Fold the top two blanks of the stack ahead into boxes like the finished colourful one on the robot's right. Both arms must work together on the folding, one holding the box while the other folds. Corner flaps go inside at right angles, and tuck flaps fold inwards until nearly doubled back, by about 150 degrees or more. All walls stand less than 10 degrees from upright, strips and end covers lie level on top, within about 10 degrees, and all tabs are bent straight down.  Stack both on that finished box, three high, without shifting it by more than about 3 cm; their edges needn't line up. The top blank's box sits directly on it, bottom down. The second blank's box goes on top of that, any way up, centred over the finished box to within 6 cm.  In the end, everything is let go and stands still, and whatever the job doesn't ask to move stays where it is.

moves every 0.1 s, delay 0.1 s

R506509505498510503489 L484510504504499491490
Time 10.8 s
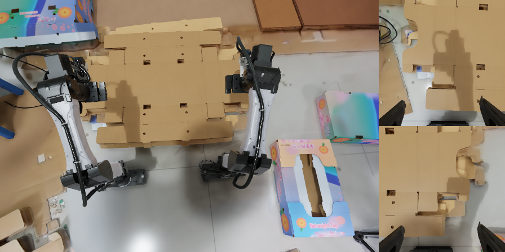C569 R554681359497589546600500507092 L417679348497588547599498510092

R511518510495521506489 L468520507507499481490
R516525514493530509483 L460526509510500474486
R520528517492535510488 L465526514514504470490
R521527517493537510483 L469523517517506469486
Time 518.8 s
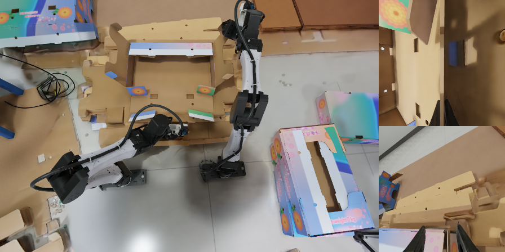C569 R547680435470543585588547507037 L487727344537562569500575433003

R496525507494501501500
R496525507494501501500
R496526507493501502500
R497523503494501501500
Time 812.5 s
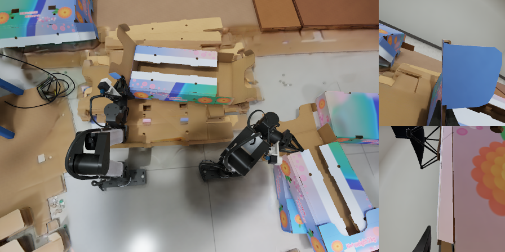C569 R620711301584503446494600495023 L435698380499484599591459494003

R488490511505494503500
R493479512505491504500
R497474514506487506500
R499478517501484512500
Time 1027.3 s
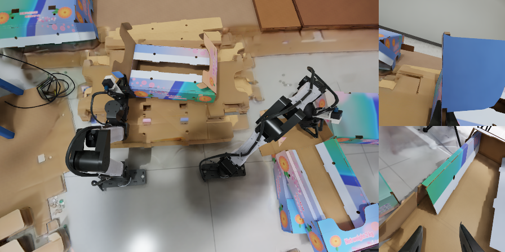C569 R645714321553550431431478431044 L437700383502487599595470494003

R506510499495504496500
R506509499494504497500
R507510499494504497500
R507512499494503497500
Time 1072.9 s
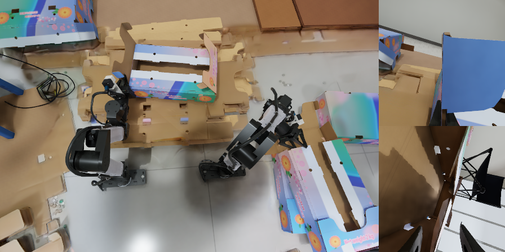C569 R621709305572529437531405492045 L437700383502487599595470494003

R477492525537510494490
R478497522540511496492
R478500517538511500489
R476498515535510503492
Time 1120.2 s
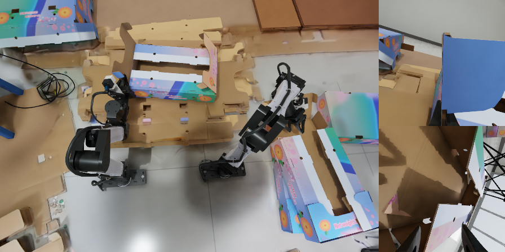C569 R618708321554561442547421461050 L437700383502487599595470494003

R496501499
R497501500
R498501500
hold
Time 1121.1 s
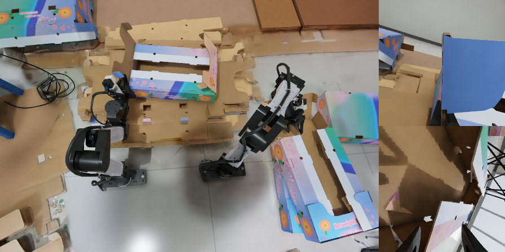C569 R617709320553562442548422461050 L437700383502487599595470494003

R509510484
R511510483
R512509484498498502500
R512509484497498502500
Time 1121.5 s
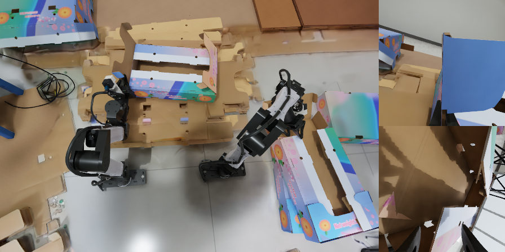C569 R619713316553563443547422459050 L437700383502487599595470494003

R512509484497498502500
R509502488498500500500
R506495492500503498500
R505491495503505494500
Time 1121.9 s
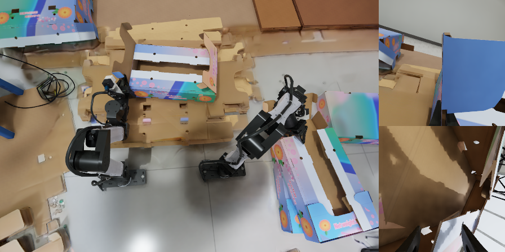C569 R621715313552563443548423459050 L437700383502487599595470494003

R506490496506508491500
R506487496508510489500
R506486496509511488500
R506485497509512487500
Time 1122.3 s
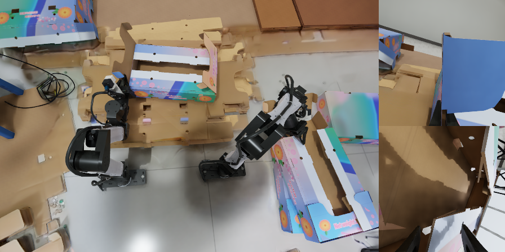C569 R621714312552563443542422453050 L437700383502487599595470494003

R507484498510512487500
R507484499510512487500
R506484498510512487500
R506485498510512486500
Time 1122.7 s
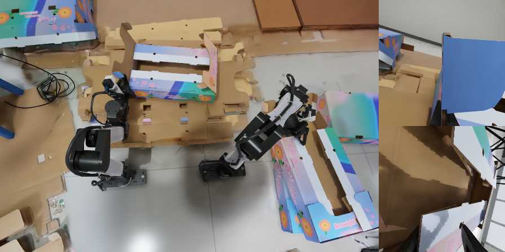C569 R621712311552563442530423443050 L437700383502487599595470494003

R505486498511512486500
R505485498510512486500
R504484498510512487500
R505486499508509489500
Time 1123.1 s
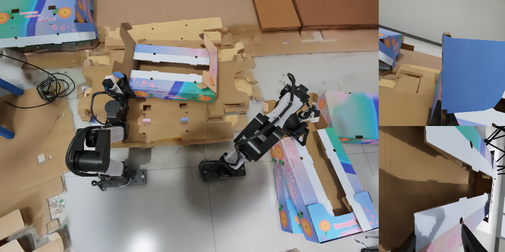C569 R620710310552563442516427434050 L437700383502487599595470494003

R506489500506506491500
R507490500503503494500
R507491500502502495500
R508493501500500498500
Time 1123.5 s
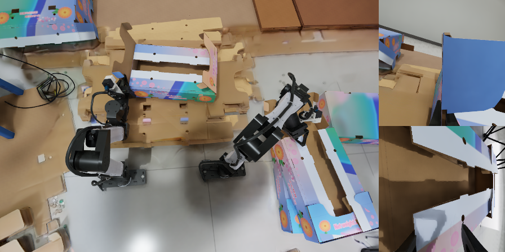C569 R620709310552563442509429430050 L437700383502487599595470494003

R508494501498498500500
R508497500496496502500
R508499500494494504500
R508501500493493505500
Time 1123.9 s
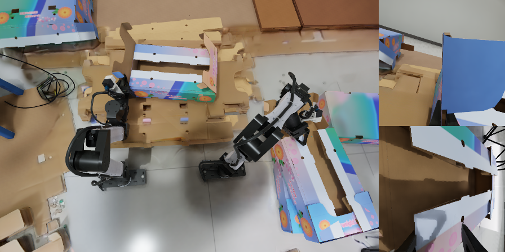C569 R620708311552563443511428431050 L437700383502487599595470494003

R508502500493493505500
R507504499492493506500
R506505499492493506500
R506507499491493507500
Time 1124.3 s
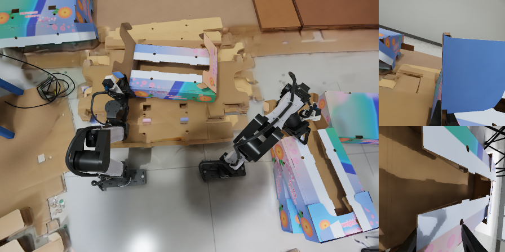C569 R621708311553563444519426435050 L437700383502487599595470494003

R506508498491493507500
R505510498490493508500
R504511497490493508500
R504514497490494508500
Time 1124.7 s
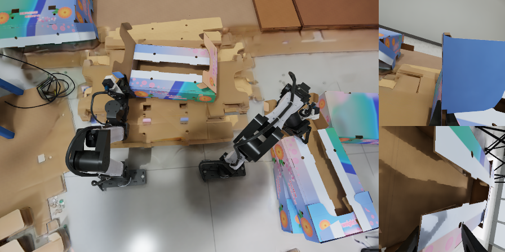C569 R622709312554563445527425440050 L437700383502487599595470494003

R504516497490494508500
R504514498491496506500
R504515498493497505500
R505516498494498503500
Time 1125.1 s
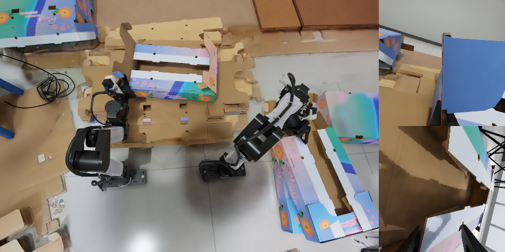C569 R622710312554563445533423445050 L437700383502487599595470494003

R504514497495499503500
R503511497495499503500
R503509497495500503500
R503509497495500503500
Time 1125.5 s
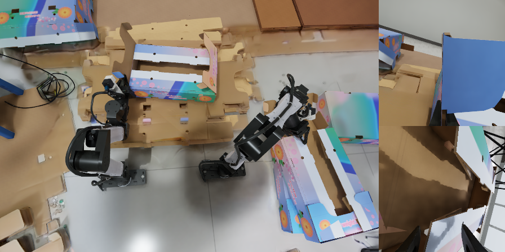C569 R622712312554563445534423446050 L437700383502487599595470494003

R503509497495500503500
R503509497496500502500
R503507498496500502500
R502504499
R501502500
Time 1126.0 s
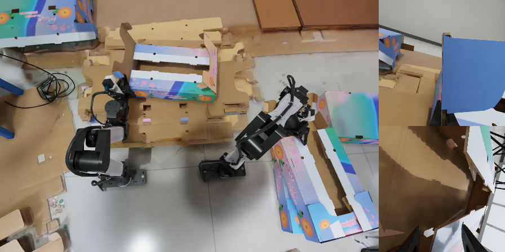C569 R623714311553562442536422449050 L437700383502487599595470494003

hold
hold
hold
R493492509
R487485518
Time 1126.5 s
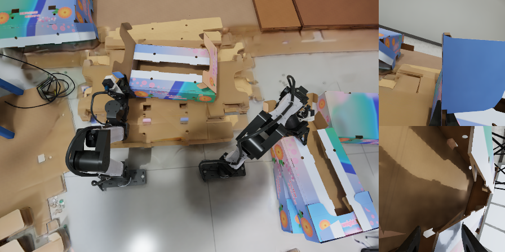C569 R622714311552562441536421450050 L437700383502487599595470494003

R485478527504498499500
R486475534508497497500
R487477529510493501500
R488481525511490505500
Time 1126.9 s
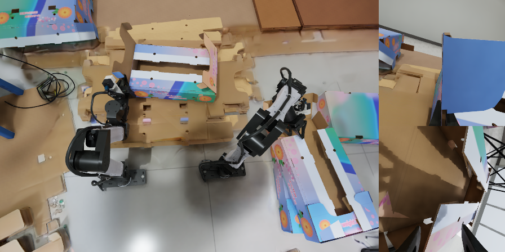C569 R618708317553562442540421453050 L437700383502487599595470494003

R488482519510486509500
R487478517511483510500
R486476517511481511495
R486477517511480512495
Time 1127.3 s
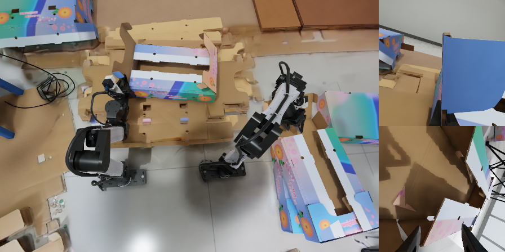C569 R615704322554570453552428454049 L437700383502487599595470494003

R487480519511479512500
R487481519511479512500
R486482517511479512500
R486483516511478512500
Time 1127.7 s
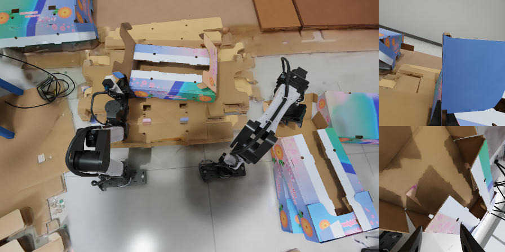C569 R612699325552579468568439460046 L437700383502487599595470494003

R486486512512478512494
R486488511512479512494
R485491510512478512495
R484493510512478512500
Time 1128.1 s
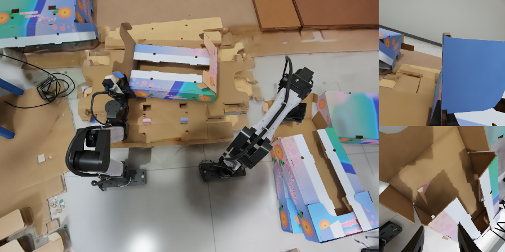C569 R609698327546587483582451470040 L437700383502487599595470494003

R483496508513477512500
R482498507512477512500
R480502506511477512500
R479504507511476513500
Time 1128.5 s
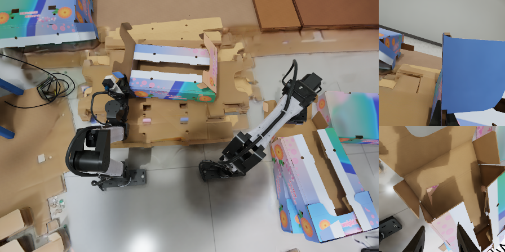C569 R606697326538592498591462481038 L437700383502487599595470494003

R479505507512476513494
R479504508512476513493
R478504508512476513494
R478505508513476513500
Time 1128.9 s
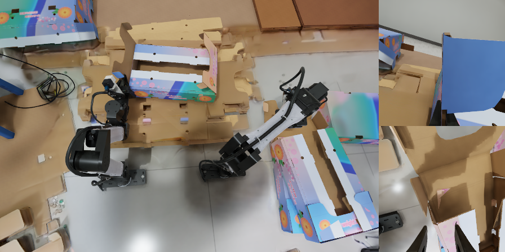C569 R603699325526596510597474496032 L437700383502487599595470494003

R477511507513476513500
R478514508512477512500
R480509509511482508500
R485506510510487505500
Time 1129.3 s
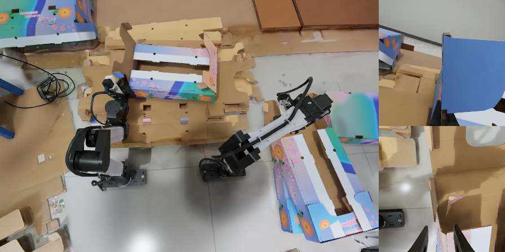C569 R600705324510598519598487513030 L437700383502487599595470494003

R489506510508492502500
R492505510507495501500
R493504508507496501500
R493503508506497501500
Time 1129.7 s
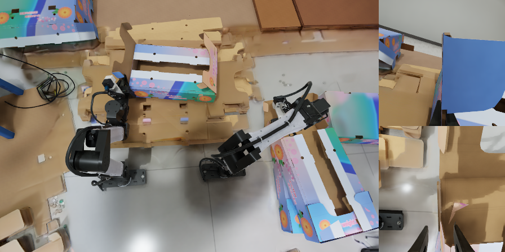C569 R598709325506597522598489519030 L437700383502487599595470494003

R493503508506497501500
R494503508506498501500
R493501508506498501500
R493498507506498501500
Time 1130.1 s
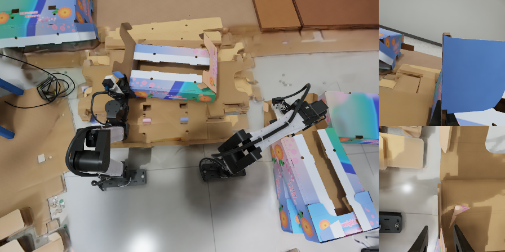C569 R598712325505597522597490520030 L437700383502487599595470494003

R493496507506498500500
R494495507506498500500
R494495507506498500500
R494495507506498500500
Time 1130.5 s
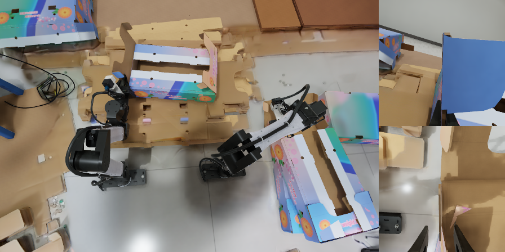C569 R598712325505597523597490520030 L437700383502487599595470494003

R494495507506498501500
R495495506505499501500
R497497505503499501500
R498498503
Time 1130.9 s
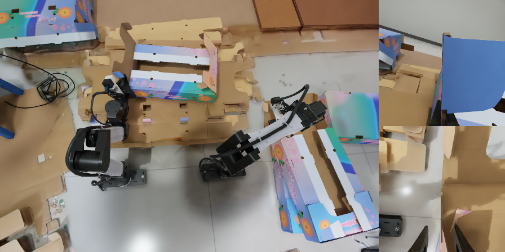C569 R597712327505596527597489521030 L437700383502487599595470494003

R499499501
hold
hold
hold
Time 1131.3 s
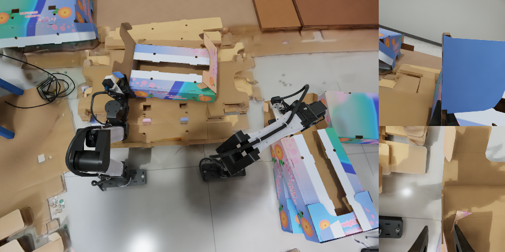C569 R597711327504596528597490521030 L437700383502487599595470494003

R500507502498500499495
R500514504497500499495
R500521505495501499495
R500524504493502500500
R500525503492503500500
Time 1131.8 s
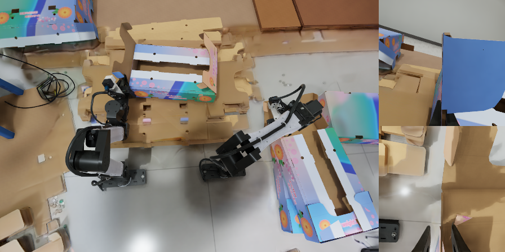C569 R597715329505596527597488523024 L437700383502487599595470494003

R501526503491503500500
R501521500492503501500
R502514498494503501500
R502508497496503501500
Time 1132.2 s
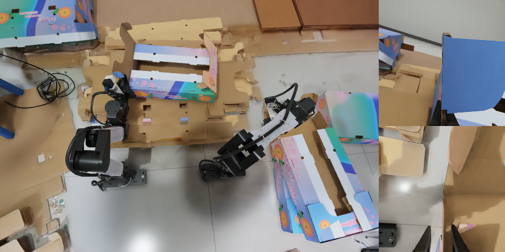C569 R596720331506597523597488523023 L437700383502487599595470494003

R502507498496502501490
R502507498496502501490
R502507498497501501495
R501505498
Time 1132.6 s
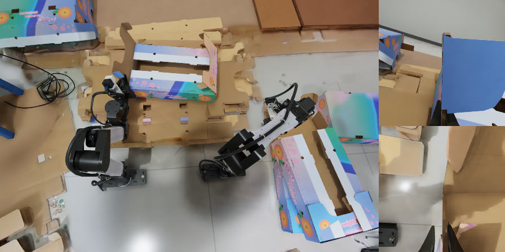C569 R597721331506598521597489522014 L437700383502487599595470494003

R500503499
R500502499
hold
hold
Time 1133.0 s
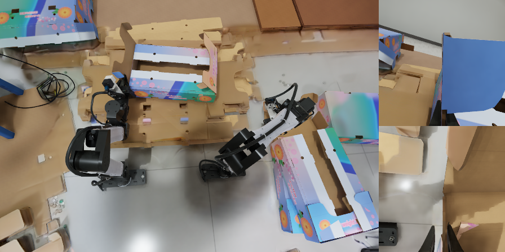C569 R597722330506598519597490522013 L437700383502487599595470494003

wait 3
R500500500500500500494
R500500500500500500494
hold
hold
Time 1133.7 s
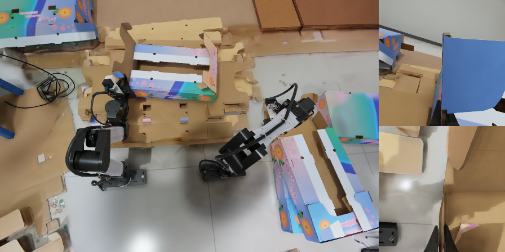C569 R597722330506598519597490522005 L437700383502487599595470494003

hold
hold
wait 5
R500500500500500500495
R500500500500500500495
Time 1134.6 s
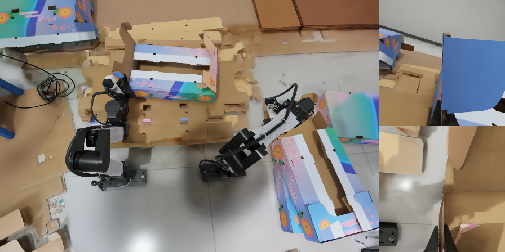C569 R597722330506598519597489522004 L437700383502487599595470494003

hold
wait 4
R500500501499501503498
R502500501498501506498
R505499502498501508498
